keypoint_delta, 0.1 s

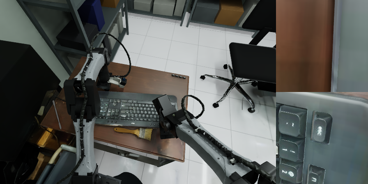R 127 663 210, 6 95 30, 7 30 -95, 93. L -175 691 408, -1 99 -15, -5 -16 -99, 2. Camera 705, 0 87 50, 100 0 0

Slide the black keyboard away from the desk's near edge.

R501508513507496505503501506 L500467501499500492501502518
